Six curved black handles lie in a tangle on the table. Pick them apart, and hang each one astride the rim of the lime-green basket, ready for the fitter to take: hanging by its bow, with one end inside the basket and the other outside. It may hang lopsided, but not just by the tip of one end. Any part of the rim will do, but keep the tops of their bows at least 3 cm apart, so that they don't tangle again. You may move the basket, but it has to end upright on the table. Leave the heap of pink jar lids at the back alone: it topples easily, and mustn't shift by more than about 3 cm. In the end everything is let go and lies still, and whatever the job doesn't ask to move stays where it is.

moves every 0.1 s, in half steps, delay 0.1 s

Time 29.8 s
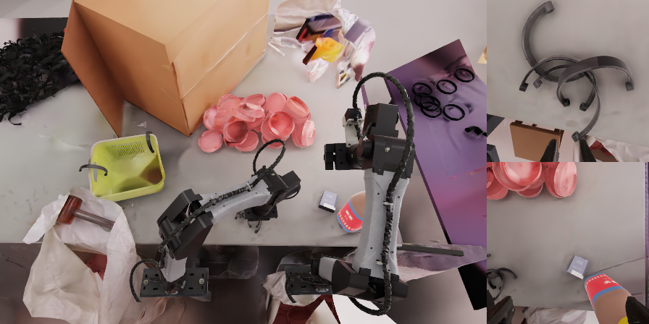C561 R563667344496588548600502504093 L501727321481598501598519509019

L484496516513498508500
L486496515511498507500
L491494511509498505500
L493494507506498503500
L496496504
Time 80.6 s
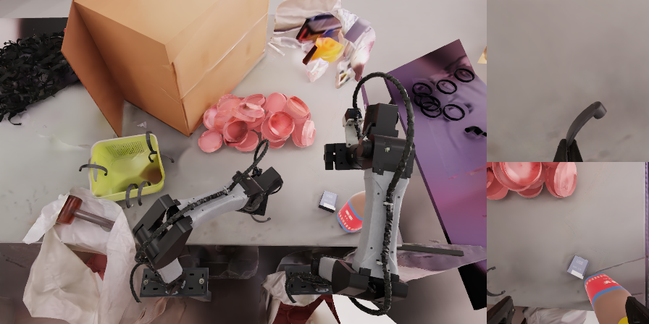C561 R563667344496588548600502504093 L498729331500598521597505478004

L506490503
L506494503
L504498500
hold
hold
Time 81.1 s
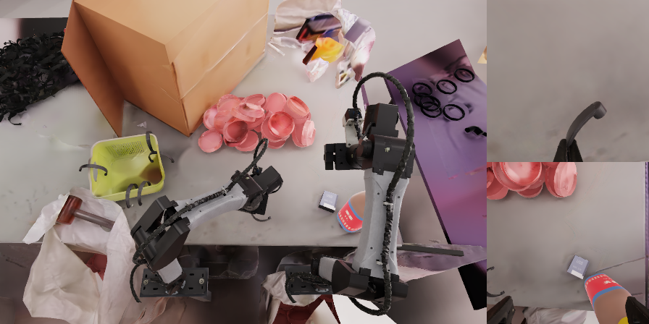C561 R563667344496588548600502504093 L499728331501597522597504478004

hold
L467494492493504509498
L433486484486508520498
L389468483480508530498
L363454484476510537498
L344442488475510539498
L332438491475512543498
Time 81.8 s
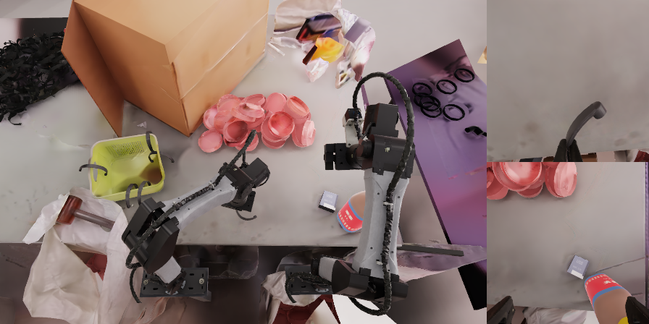C561 R563667344496588548600502504093 L481721332489598514596514476004

L326440494475512545498
L326440494473512545498
L327442498473512545498
L329444501473514545498
L329446503473514545498
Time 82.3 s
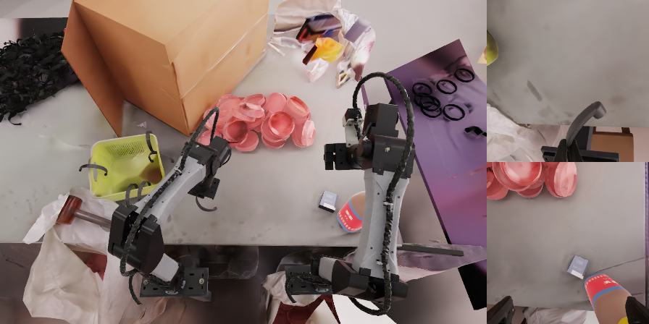C561 R563667344496588548600502504093 L449709336467595503591532475004

L328448505473514545498
L328454511473512545498
L329460515473512545498
L326472522471512545498
L326480526471510545498
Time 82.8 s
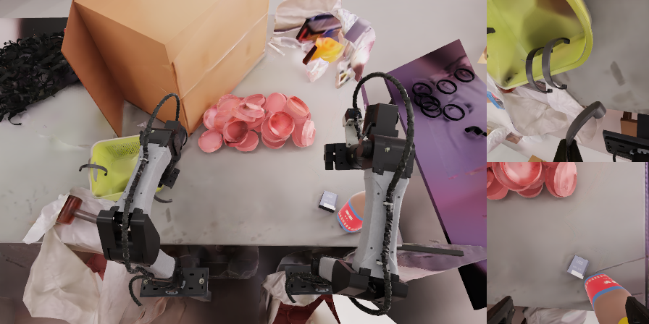C561 R563667344496588548600502504093 L412699340445583493581551471004

L327492537475508543498
L328502543477506544498
L344524545481502542498
L358542544484500538498
L393562538484498532498
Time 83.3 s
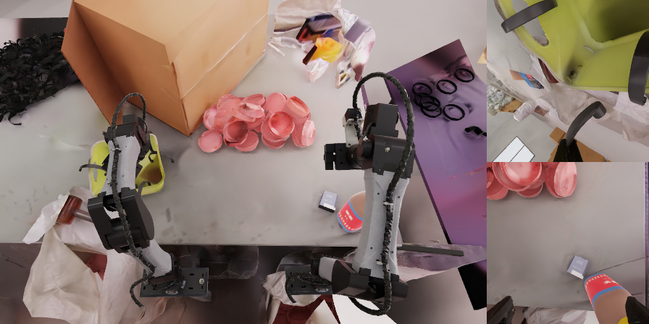C561 R563667344496588548600502504093 L383701345430569484570564467004

L420578531485498526498
L452586519486498519498
L471588509487498509498
L486570502487500505498
L491556495488498503498
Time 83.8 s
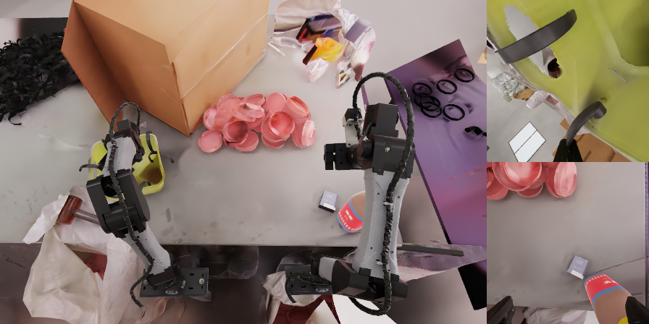C561 R563667344496588548600502504093 L374714349424562479565567464004

L493540489488498503498
L495532487490498503498
L495528487490498503498
L495526487490498503498
L495524487490498503498
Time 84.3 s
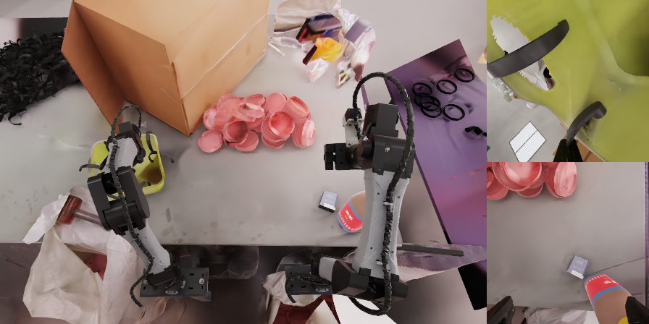C561 R563667344496588548600502504093 L374716350424562479565567464004

L495524487490498503498
L497522488490498501498
L497514492494500501498
L498504496
hold
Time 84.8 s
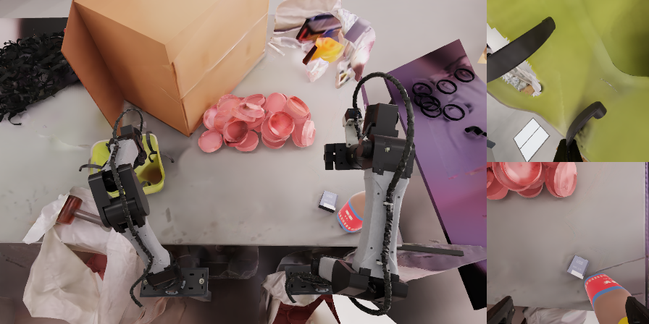C561 R563667344496588548600502504093 L373719348424560476564566461004

hold
L500496502
hold
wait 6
L500498500502500500517
L500498500502500500517
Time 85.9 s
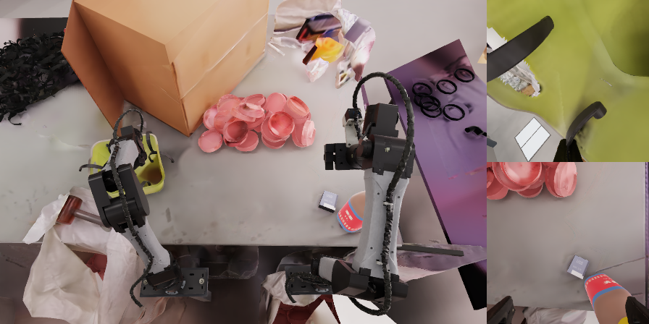C561 R563667344496588548600502504093 L373719348424560476564566460008

L500496500502500500511
hold
hold
hold
hold
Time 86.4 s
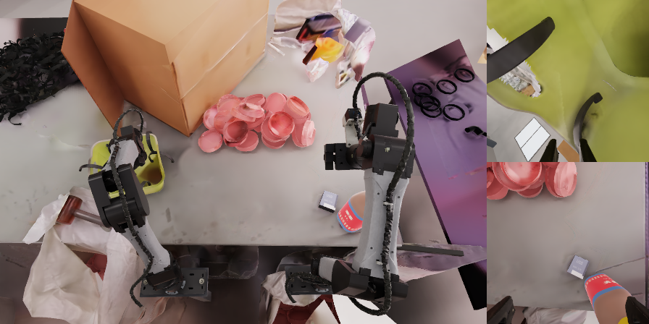C561 R563667344496588548600502504093 L373719348424560476564566461019

hold
hold
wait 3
L509490495494498497500
L515476490490496497500
L523452495490496497500
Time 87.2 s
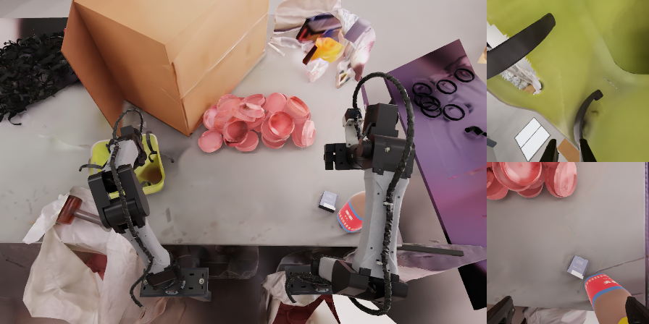C561 R563667344496588548600502504093 L373718347424560474565565460019

L524434505494496497500
L537426512500502500540
L549424514502508500540
L587444498504526500522
L616456489506542501500
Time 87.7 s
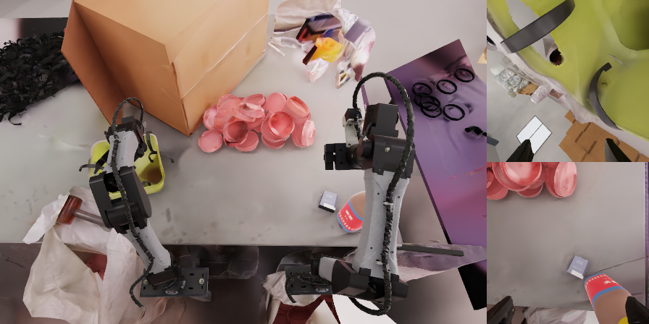C561 R563667344496588548600502504093 L379705349423560478563565458059

L643472468504552500500
L649482463500556500500
L648492458498556500500
L646498454496554500500
L644500452498552500500
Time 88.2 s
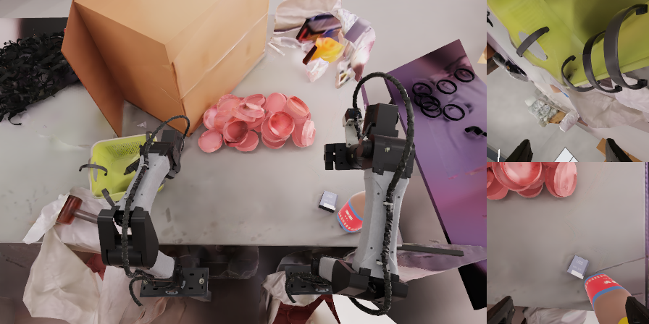C561 R563667344496588548600502504093 L414699339421560515539567436060

L643500450498550500500
L642502452498550500500
L642504452498550500500
L644510452498552500500
L646516454498552498500
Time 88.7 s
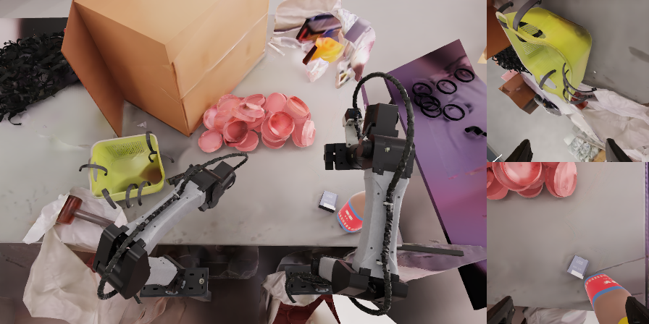C561 R563667344496588548600502504093 L446699332436559549508568428060

L638524457496550500500
L633532465496548502500
L610540472496540502500
L593544480498534500500
L556542486496522502500
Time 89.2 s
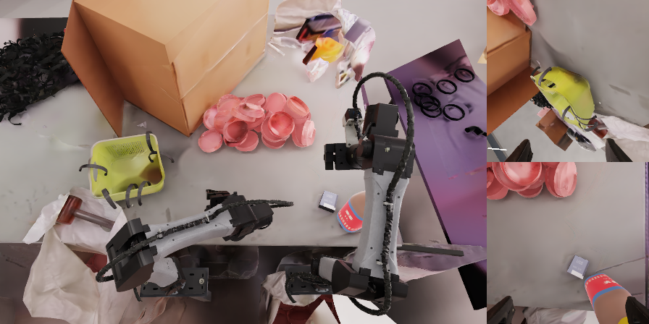C561 R563667344496588548600502504093 L468703326454559566486569429060

L526540487495514506500
L511530491495508507500
L507520493495506507500
L509512495495504506500
L507512495495504506500
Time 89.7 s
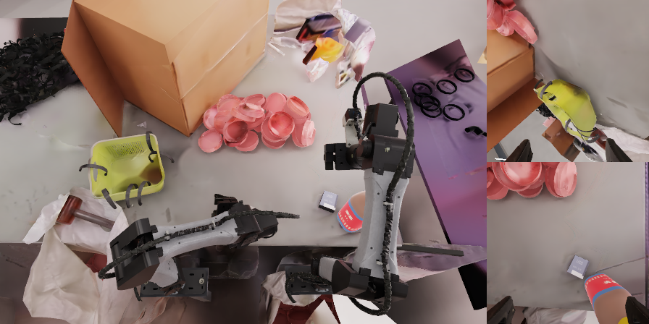C561 R563667344496588548600502504093 L470707325457560568482568429060

L507512495495502506500
L507510495495502506500
L505510494495502506500
L502506496
L500502496
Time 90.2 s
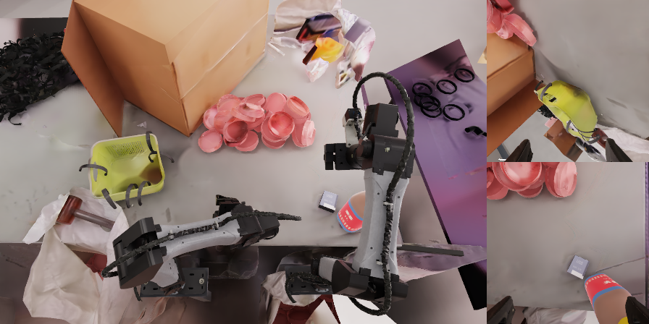C561 R563667344496588548600502504093 L471708325457560568480567428060

hold
hold
hold
hold
hold
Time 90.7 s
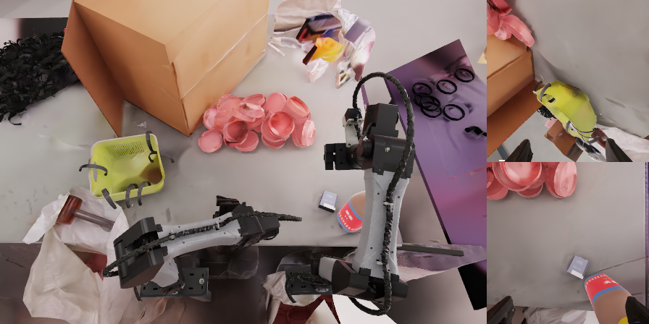C561 R563667344496588548600502504093 L471708324457560567479566428060

hold
hold
hold
hold
hold
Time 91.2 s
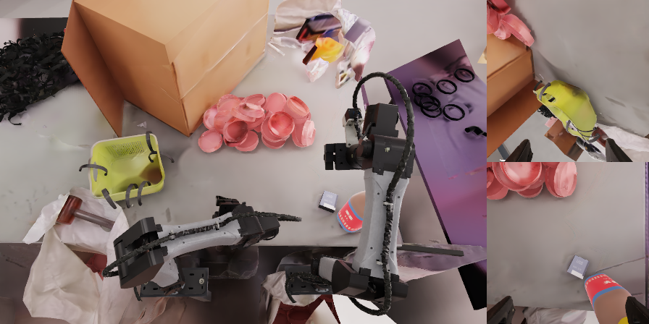C561 R563667344496588548600502504093 L471708324457560567479566428060

hold
hold
hold
hold
hold
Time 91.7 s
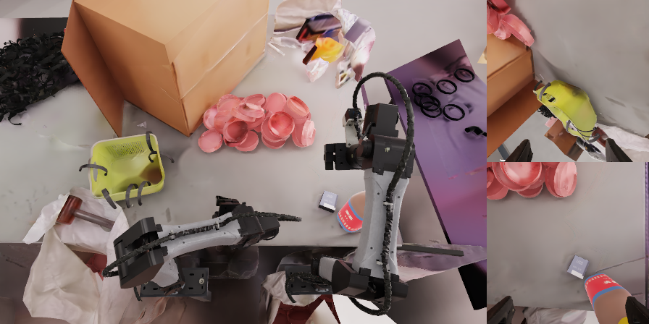C561 R563667344496588548600502504093 L471708324457560567479566428060

hold
hold
hold
hold
hold
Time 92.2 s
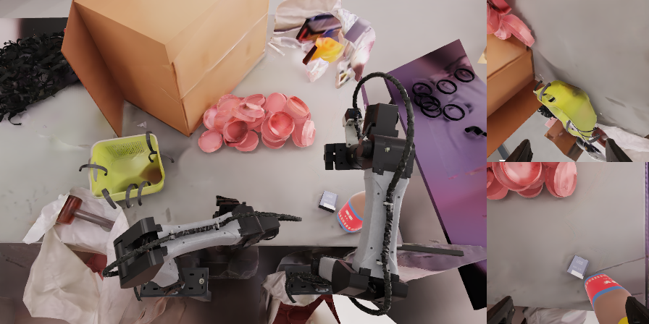C561 R563667344496588548600502504093 L471708324457560567479566428060

done
